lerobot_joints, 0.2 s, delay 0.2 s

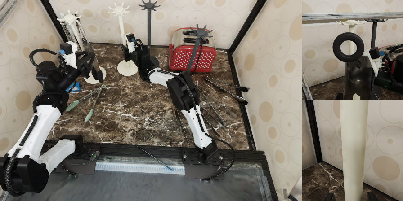R joints 38 137 101 37 0 0, 543 119 209, 79 62 1, 62 -79 -1, 37. L joints -1 51 40 13 27 0, 331 227 341, 89 -46 2, -46 -89 0, 27. Camera -158 -40 862, 48 0 -88, 4 -100 2
{"right_j1.pos": 38.2, "right_j2.pos": 136.5, "right_j3.pos": 100.7, "right_j4.pos": 36.7, "right_j5.pos": 0.0, "right_j6.pos": -0.3, "right_grip.pos": 41, "left_j1.pos": -1.0, "left_j2.pos": 51.3, "left_j3.pos": 40.1, "left_j4.pos": 13.0, "left_j5.pos": 26.5, "left_j6.pos": -0.2, "left_grip.pos": 30}

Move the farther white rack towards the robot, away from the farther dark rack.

{"right_j1.pos": 37.7, "right_j2.pos": 137.6, "right_j3.pos": 100.7, "right_j4.pos": 36.7, "right_j5.pos": -0.5, "right_j6.pos": -0.4, "right_grip.pos": 40, "left_j1.pos": -1.0, "left_j2.pos": 51.3, "left_j3.pos": 40.1, "left_j4.pos": 13.0, "left_j5.pos": 26.5, "left_j6.pos": -0.2, "left_grip.pos": 0}
